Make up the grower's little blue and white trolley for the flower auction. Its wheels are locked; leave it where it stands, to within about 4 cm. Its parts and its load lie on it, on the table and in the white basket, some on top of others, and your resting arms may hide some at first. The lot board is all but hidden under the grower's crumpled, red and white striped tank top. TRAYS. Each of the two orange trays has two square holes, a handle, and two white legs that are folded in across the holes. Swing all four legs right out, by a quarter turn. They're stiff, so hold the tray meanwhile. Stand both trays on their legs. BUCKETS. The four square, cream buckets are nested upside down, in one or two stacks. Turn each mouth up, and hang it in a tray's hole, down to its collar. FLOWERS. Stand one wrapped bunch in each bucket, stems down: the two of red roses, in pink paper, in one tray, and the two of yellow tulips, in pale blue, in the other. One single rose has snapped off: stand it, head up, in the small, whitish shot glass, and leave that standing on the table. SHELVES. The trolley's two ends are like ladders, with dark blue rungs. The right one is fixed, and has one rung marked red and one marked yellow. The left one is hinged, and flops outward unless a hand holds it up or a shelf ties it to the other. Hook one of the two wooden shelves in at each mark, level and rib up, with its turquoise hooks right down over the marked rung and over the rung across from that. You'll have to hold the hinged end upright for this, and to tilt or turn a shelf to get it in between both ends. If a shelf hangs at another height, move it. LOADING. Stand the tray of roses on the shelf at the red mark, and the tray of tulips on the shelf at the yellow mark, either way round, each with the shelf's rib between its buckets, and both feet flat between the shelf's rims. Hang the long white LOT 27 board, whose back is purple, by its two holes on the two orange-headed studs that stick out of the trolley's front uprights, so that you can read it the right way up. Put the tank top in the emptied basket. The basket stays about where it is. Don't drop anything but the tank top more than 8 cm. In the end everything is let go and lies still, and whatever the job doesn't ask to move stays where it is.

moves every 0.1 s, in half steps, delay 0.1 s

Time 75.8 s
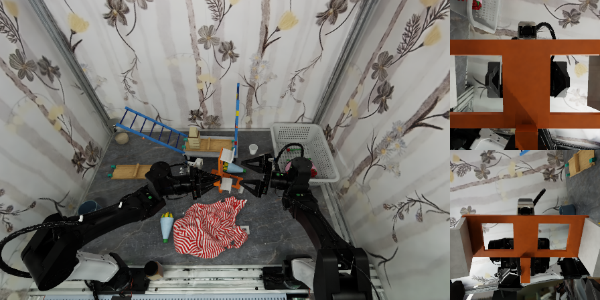C551 R512659350402504522499598481094 L494656343598503517500402518014

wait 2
R488500508501502498500
R474500515
R452500521503498497475
R434500529503498497475
R432496533503498497486
R439488531507502499500
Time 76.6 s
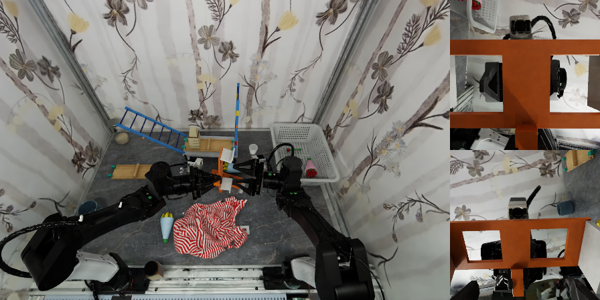C551 R504662350402506518502598478070 L494656343598503517500402518014

R454474528504504500500
R463466526503504499500
R478438528502504501525
R489424526500502500525
R495426524500502500514
